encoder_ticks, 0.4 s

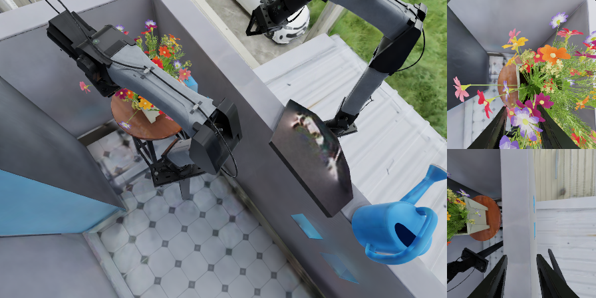R joints 43 104 108 -66 -3 28, 312 -4 252, 31 36 -88, 32 -91 -26, 46. L joints 38 65 68 -68 19 10, 230 422 231, 51 0 -86, 34 -92 21, 47. Camera -199 342 769, 28 -23 -93, -30 -94 15
2538,3226,3274,1298,2017,2368,46,2481,2792,2826,1275,2262,2166,47

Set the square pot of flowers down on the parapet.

2681,3378,3378,1445,2097,2486,45,2529,2757,2764,1322,2314,2161,45
